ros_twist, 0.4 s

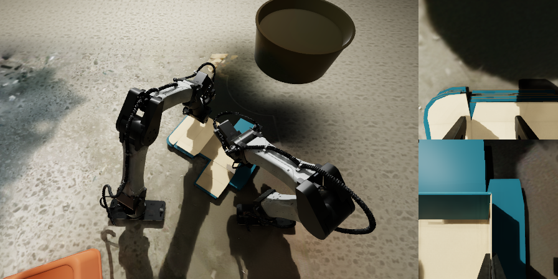R 209 -160 82, 40 -25 -88, -52 -85 0, 2. L 401 22 37, 19 -14 -97, -52 -85 2, 50. Camera -166 -41 842, 50 2 -87, 4 -100 0

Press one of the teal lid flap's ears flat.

right_twist: {linear: {x: 0.000, y: 0.000, z: 0.000}, angular: {x: 0.01, y: 0.00, z: 0.00}}
right_gripper: {position: 0.000}
left_twist: {linear: {x: 0.003, y: -0.007, z: 0.035}, angular: {x: 0.06, y: 0.12, z: -0.01}}
left_gripper: {position: 0.050}
